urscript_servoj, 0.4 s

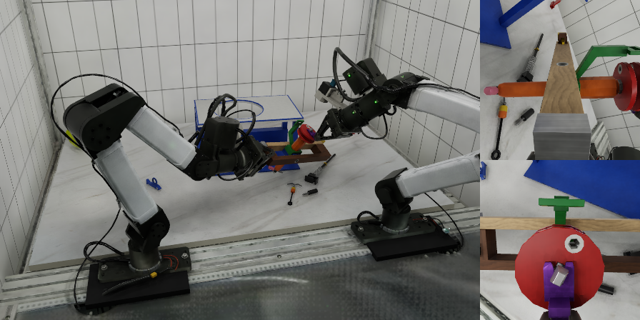R joints 33 37 43 -50 -10 14, 169 -160 196, 50 54 -68, 48 -82 -30, 11. L joints -63 71 21 34 -4 -61, 174 -24 153, 48 -83 -28, -32 -46 83, 24. Camera -759 259 685, 85 -19 -49, -22 -98 0
servoj([0.5779, 0.6457, 0.7531, -0.8691, -0.1769, 0.2440]) # right
rq_move(225) # right
servoj([-1.0997, 1.2389, 0.3746, 0.5883, -0.0616, -1.0566]) # left
rq_move(188) # left

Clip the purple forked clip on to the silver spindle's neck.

servoj([0.5864, 0.6541, 0.8030, -0.8076, -0.1423, 0.2461]) # right
rq_move(255) # right
servoj([-1.1120, 1.2539, 0.3672, 0.5316, 0.0380, -0.9998]) # left
rq_move(255) # left
